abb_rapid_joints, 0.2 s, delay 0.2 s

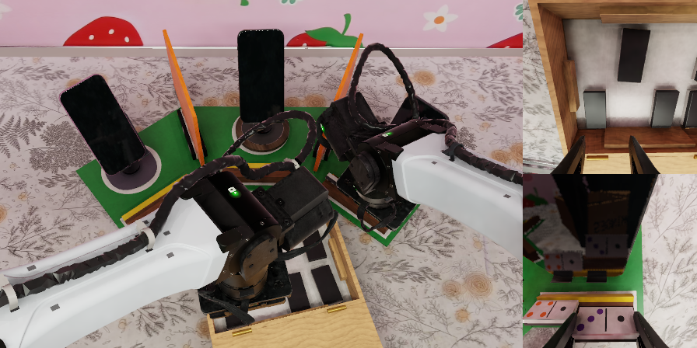R joints 28 115 81 -43 23 67, 401 -170 61, 36 -24 -90, -67 -74 -6, 53. L joints -52 108 86 -65 -4 -64, 233 31 107, 9 1 -100, 21 -98 2, 41. Camera 6 7 759, 53 0 -85, 0 -100 0
T_ROB_R: MoveAbsJ [27.7,115.0,80.7,-42.8,22.6,67.2], vmax, fine, tool0;
T_ROB_R: g_MoveTo 53.3;
T_ROB_L: MoveAbsJ [-52.2,108.0,85.6,-64.7,-4.5,-63.8], vmax, fine, tool0;
T_ROB_L: g_MoveTo 41.1;

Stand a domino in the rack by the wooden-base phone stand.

T_ROB_R: g_MoveTo 42.5;
T_ROB_L: MoveAbsJ [-51.9,109.7,85.7,-66.4,-3.5,-64.7], vmax, fine, tool0;
T_ROB_L: g_MoveTo 41.5;
